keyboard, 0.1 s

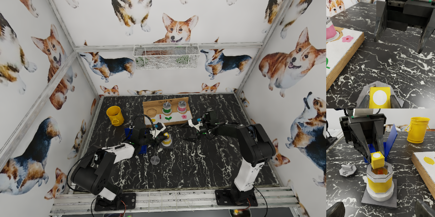R 110 763 448, -97 21 -7, -8 -1 100, 80. L -1 766 430, 83 38 40, 44 -1 -90, 23. Camera 878, -1 77 64, 100 1 0

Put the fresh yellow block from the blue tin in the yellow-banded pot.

R> x1 L> d1 f2 x12
